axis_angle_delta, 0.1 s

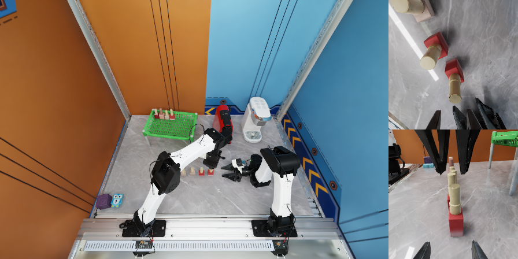R 269 -96 45, 1 100 -7, 100 -2 -4, 42. L 274 -24 114, -1 -3 -100, 90 -43 0, 26. Camera -124 66 892, 64 0 -77, 0 -100 -1

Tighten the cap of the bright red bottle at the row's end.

right position: 0.6 2.2 -0.5; rotation: -0.37 -0.87 0.32 1.0; gripper: 4.2
left gripper: 2.5
